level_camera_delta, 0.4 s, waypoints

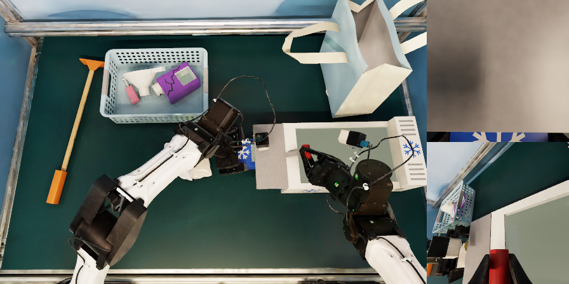R 226 739 196, -44 47 77, 74 67 1, 20. L 72 826 216, 57 82 1, 5 -2 -100, 80. Camera 853, -1 96 29, 100 1 0

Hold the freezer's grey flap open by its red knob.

R502502500498500502480 L500500500500500500512
